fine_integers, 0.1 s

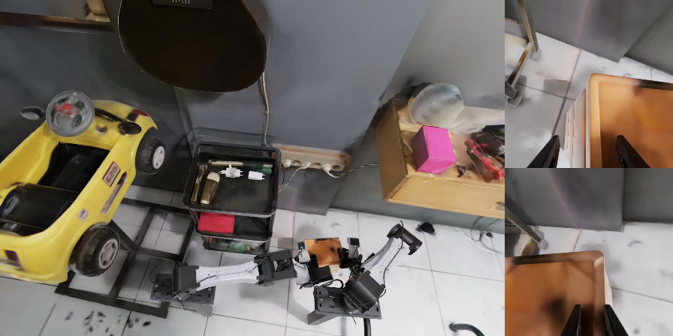R 278 -368 -304, 76 28 -59, 19 -96 -22, 22. L 241 -195 -305, 76 -7 -65, 14 -95 27, 53. Camera -163 36 992, 56 4 -83, 8 -100 1
27778,-36779,-30396,-25725,-1090,-12504,2198,24143,-19500,-30464,26673,3652,12130,5293

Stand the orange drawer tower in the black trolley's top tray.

27142,-37665,-31347,-26478,-785,-11774,2220,24445,-19689,-30905,26696,3698,12107,5354
